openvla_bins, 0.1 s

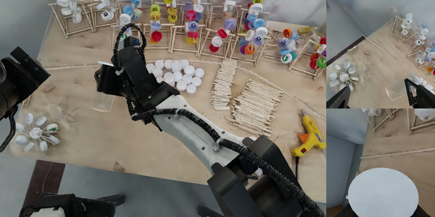R -150 -86 644, -64 -28 71, 73 8 68, 62. L -290 -60 470, -23 -37 90, 76 -65 -7, 94. Camera 700, 0 -31 -95

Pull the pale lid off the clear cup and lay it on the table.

128 133 126 151 121 113 136 141 131 136 115 144 115 255
